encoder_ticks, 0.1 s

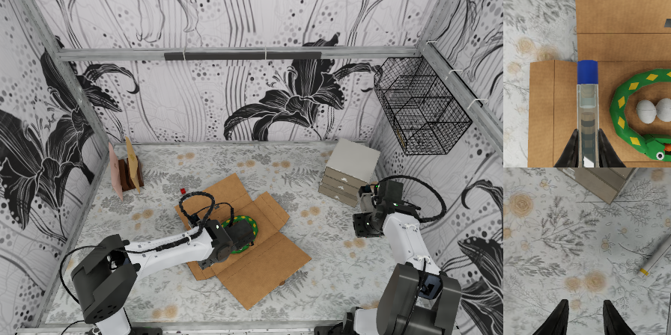R joints -18 80 54 -43 -6 -20, 296 -388 99, 37 -1 -93, 4 -100 3, 33. L joints -55 101 69 -57 -28 -92, 241 98 72, 40 29 -87, 59 -81 0, 19. Camera -117 -38 910, 63 0 -78, -1 -100 0
1838,2961,2657,1561,1981,1823,33,1419,3201,2828,1399,1732,1001,19

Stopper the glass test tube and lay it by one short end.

1833,2974,2656,1569,2001,1847,34,1419,3201,2828,1400,1732,1001,0
